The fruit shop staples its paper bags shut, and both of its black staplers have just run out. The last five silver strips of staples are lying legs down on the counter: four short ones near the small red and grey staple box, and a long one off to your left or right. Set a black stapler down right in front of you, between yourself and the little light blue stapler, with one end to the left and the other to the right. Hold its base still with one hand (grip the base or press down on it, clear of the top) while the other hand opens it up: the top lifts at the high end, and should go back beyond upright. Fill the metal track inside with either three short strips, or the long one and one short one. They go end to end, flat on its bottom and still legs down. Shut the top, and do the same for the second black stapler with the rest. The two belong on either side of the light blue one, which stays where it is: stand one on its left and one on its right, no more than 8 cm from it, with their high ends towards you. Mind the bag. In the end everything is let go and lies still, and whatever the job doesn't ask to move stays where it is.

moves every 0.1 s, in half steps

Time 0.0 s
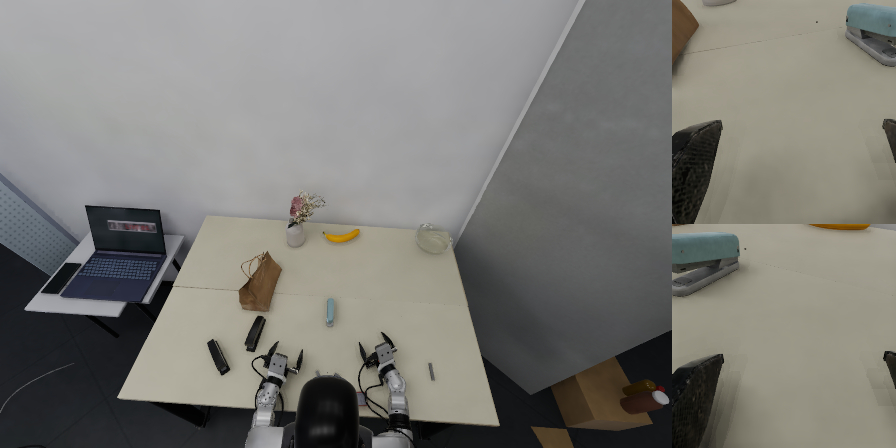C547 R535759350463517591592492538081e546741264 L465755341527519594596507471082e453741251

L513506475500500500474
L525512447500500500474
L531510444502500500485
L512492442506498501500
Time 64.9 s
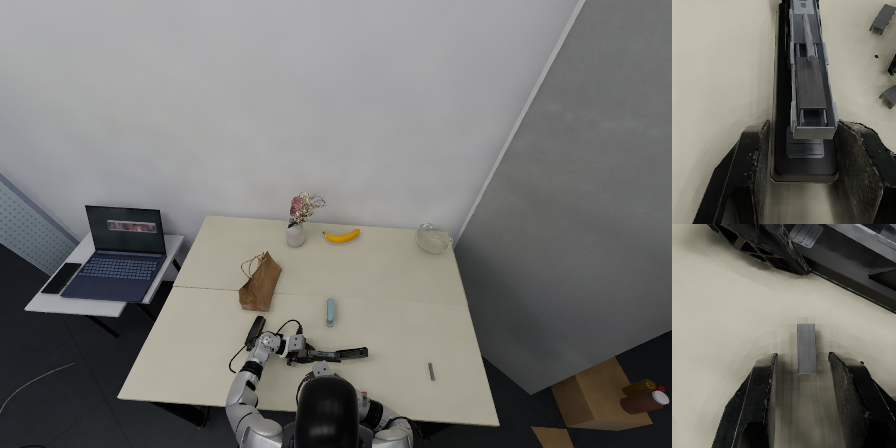C547 R489764319468572562589500546023e545738280 L486764336586551494493500400032e439726295

R499500506500500498500
R499500506
R501502504
hold
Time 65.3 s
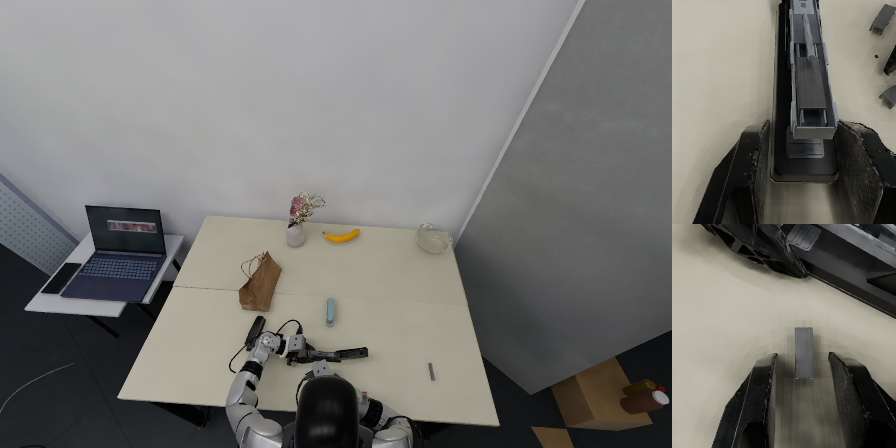C547 R490764320469572562589499546023e544738280 L486764336586551494493500400032e439726295

hold
R500500502500502500476
R500500502500502500476
R498500500500500500489
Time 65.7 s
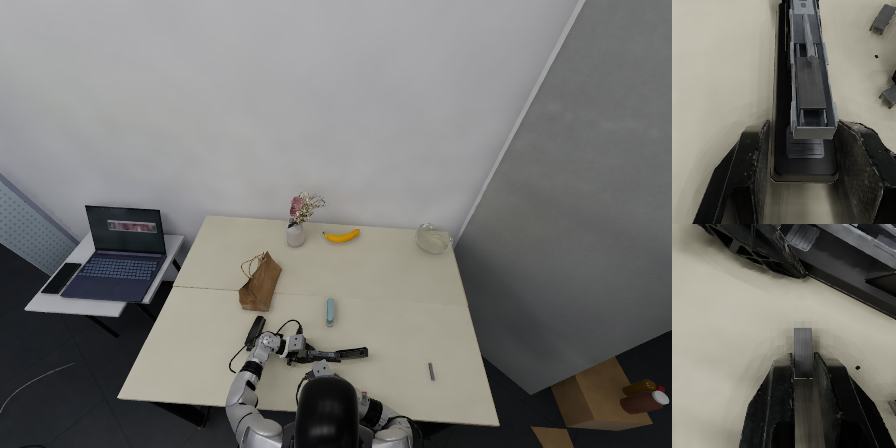C547 R490764320469572562589499545008e544738280 L486764336586551494493500400032e439726295

R498500500500500500492
R498500500500500500492
R498500500500500500492
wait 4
R500486500
R500474500
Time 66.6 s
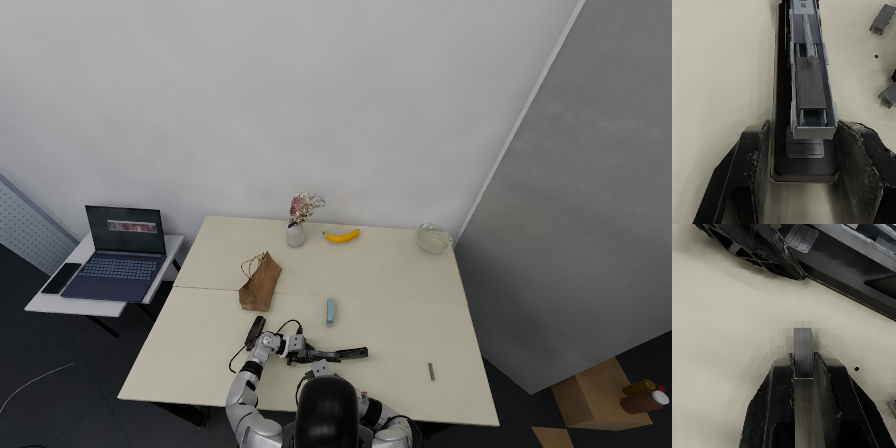C547 R490763320470573562589499545008e544738281 L486764336586551494493500400032e439726295

R500458502498496500493
R501450504498490500493
R502458510496476499493
R505470511494464499493
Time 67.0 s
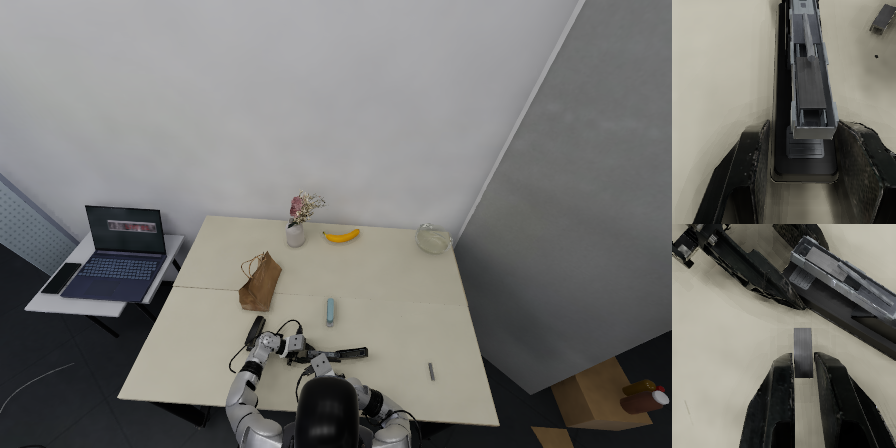C547 R489755322464573559585499553008e544735286 L486764336586551494493500400032e439726295

R509484514493462497493
R509492514493464497492
R507494515493468497492
R510494516495472497492
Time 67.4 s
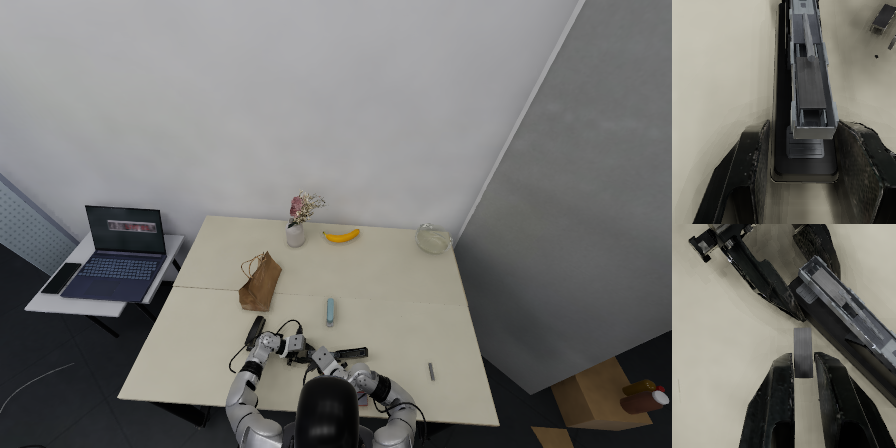C547 R490753324453575547571500571008e549729293 L486764336586551494493500400032e439726295

R509494514495476497492
R510494516497480497492
R513494520499482496492
R513496522501484496492
